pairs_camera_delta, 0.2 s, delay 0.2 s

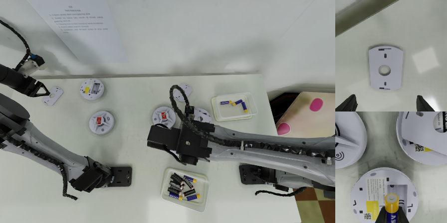R 58 103 544, 4 10 99, 99 14 -6, 13. L -526 -90 610, 5 22 97, 90 42 -14, 71. Camera 624, 0 -33 -94

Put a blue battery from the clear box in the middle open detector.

R: position x=+0 y=-1 z=+1 rotation rx=+0.5 ry=-0.1 rz=+0.0 grip=-5 | L: position x=+2 y=+0 z=+1 rotation rx=-0.1 ry=+0.6 rz=+0.0 grip=+1
